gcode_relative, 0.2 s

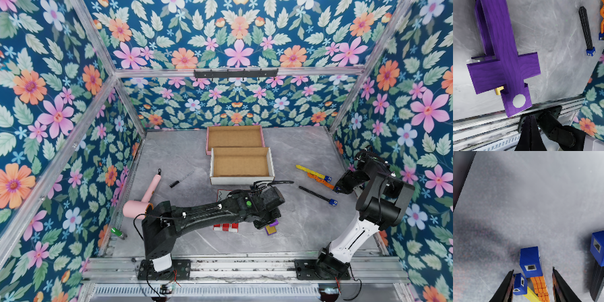R 339 -476 34, 16 15 -98, -67 75 0, 41. L 159 -116 137, 15 -51 -85, 24 -81 53, 0. Camera -107 50 910, 61 1 -79, 0 -100 -2

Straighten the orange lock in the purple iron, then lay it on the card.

T1 G91 G1 X0.3 Y0.7 Z-5.1 A0.0 B0.0 C0.0 S41.1
